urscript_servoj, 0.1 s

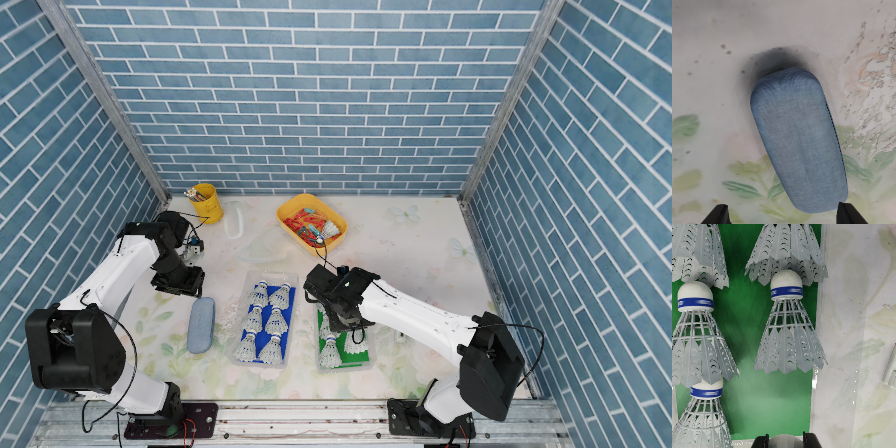R joints 53 86 67 -67 14 44, 199 -118 124, 24 -9 -97, 12 -98 12, 18. L joints 0 90 74 -74 0 9, 270 307 129, 0 1 -100, -16 -99 -1, 50. Camera -121 -67 881, 64 -1 -77, 0 -100 1
servoj([0.9186, 1.4930, 1.1771, -1.1741, 0.2528, 0.7621]) # right
rq_move(205) # right
servoj([0.0016, 1.5734, 1.2928, -1.2943, -0.0038, 0.1567]) # left
rq_move(116) # left

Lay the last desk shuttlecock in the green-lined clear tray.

servoj([0.9197, 1.4940, 1.1477, -1.1418, 0.2520, 0.7605]) # right
rq_move(208) # right
rq_move(118) # left
